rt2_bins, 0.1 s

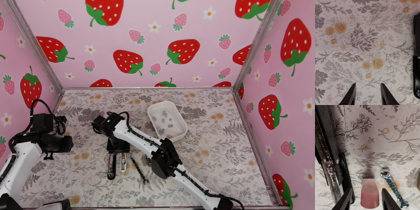R 274 112 57, -2 -1 -100, 3 -100 1, 47. L 270 343 142, 41 0 -91, 1 -100 0, 39. Camera -121 -59 885, 64 0 -77, -1 -100 0

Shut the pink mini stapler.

0 130 129 130 130 124 127 136 128 128 128 128 128 128 149
